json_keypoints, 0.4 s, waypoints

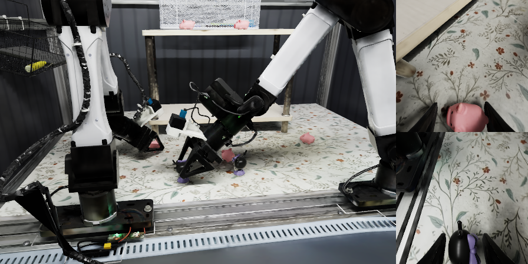R 138 135 38, -7 74 -67, 100 9 0, 50. L 331 209 20, 43 -64 -64, -84 -55 -1, 62. Camera -445 175 364, 92 -12 -37, -13 -99 0
{"right": {"points": [145.7, 46.4, 118.3, 103.0, 132.0, 38.0, 172.3, 138.6, 38.3]}, "left": {"points": [279.8, 285.3, 97.1, 296.5, 186.4, 19.4, 365.5, 231.5, 20.5]}}

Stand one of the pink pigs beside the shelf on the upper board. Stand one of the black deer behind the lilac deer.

{"right": {"points": [145.9, 46.6, 116.5, 111.7, 132.7, 35.9, 163.4, 137.6, 36.0]}, "left": {"points": [273.5, 282.7, 93.6, 295.6, 188.4, 15.7, 350.0, 223.6, 15.5]}}
